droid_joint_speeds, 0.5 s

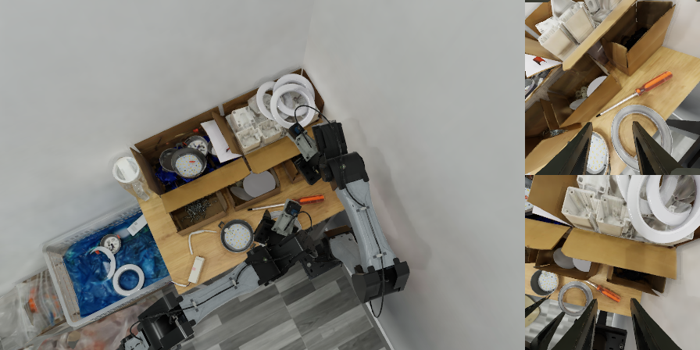R joints -10 60 65 -69 -10 -20, 233 -319 212, 45 10 -89, 22 -98 0, 45. L joints -85 120 95 -32 -41 -21, 152 -188 125, 69 -35 -64, -65 -68 -33, 54. Camera -43 -59 1278, 27 -13 -96, -45 -89 -1

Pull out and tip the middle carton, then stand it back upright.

[0.00, 0.00, 0.00, 0.00, 0.00, 0.00, 0.52, 0.12, 0.18, -0.10, 0.69, -0.33, -0.34, 0.40]
